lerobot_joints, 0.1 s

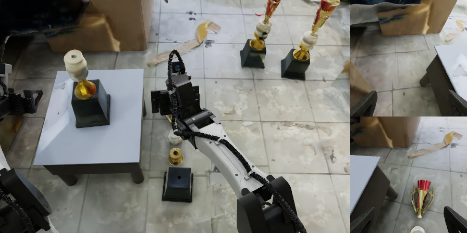R joints 27 108 90 -14 8 13, 508 18 222, 81 25 -53, 22 -97 -11, 94. L joints 38 119 110 -34 42 25, 500 457 232, 84 -20 -51, -16 -98 11, 94. Camera -5 4 910, 53 0 -85, 0 -100 0
{"right_j1.pos": 26.5, "right_j2.pos": 108.1, "right_j3.pos": 89.7, "right_j4.pos": -14.1, "right_j5.pos": 8.3, "right_j6.pos": 12.7, "right_grip.pos": 100, "left_j1.pos": 37.9, "left_j2.pos": 119.2, "left_j3.pos": 109.9, "left_j4.pos": -33.9, "left_j5.pos": 42.0, "left_j6.pos": 24.8, "left_grip.pos": 100}

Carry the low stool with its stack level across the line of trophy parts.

{"right_j1.pos": 26.9, "right_j2.pos": 108.8, "right_j3.pos": 89.6, "right_j4.pos": -11.8, "right_j5.pos": 8.4, "right_j6.pos": 12.2, "right_grip.pos": 100, "left_j1.pos": 38.4, "left_j2.pos": 119.7, "left_j3.pos": 108.2, "left_j4.pos": -31.7, "left_j5.pos": 43.9, "left_j6.pos": 24.4, "left_grip.pos": 100}
